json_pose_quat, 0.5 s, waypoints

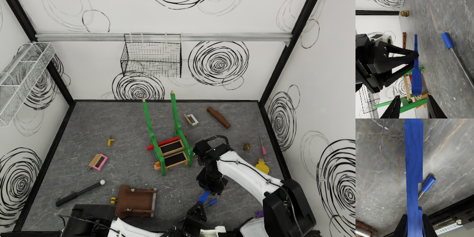R 173 -187 89, -9 2 -100, -60 -80 4, 17. L 99 -138 115, 88 -33 -34, -30 16 -94, 37. Camera -125 -53 897, 64 -1 -77, -1 -100 1
{"right": {"position": [0.173, -0.187, 0.089], "rotation": [0.007, 0.947, -0.318, -0.048], "gripper": 0.017}, "left": {"position": [0.099, -0.138, 0.115], "rotation": [0.337, -0.451, 0.682, -0.467], "gripper": 0.037}}

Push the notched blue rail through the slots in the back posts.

{"right": {"position": [0.173, -0.187, 0.090], "gripper": 0.000}, "left": {"position": [0.117, -0.149, 0.103], "rotation": [0.332, -0.443, 0.688, -0.468], "gripper": 0.038}}
